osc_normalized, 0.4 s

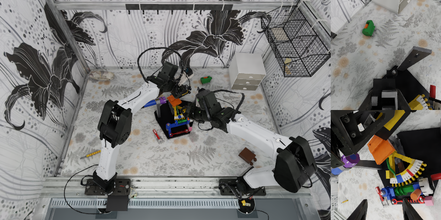R 308 -56 166, 50 50 -71, -4 -80 -60, 50. L 449 -48 161, 38 -60 -70, -85 -52 -1, 26. Camera -125 39 903, 52 1 -86, 0 -100 -1

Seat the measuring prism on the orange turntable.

[0.000, 0.000, 0.000, 0.000, 0.000, 0.000, -0.10, -0.016, 0.025, -0.004, 0.000, -0.001, -0.004, 0.99]
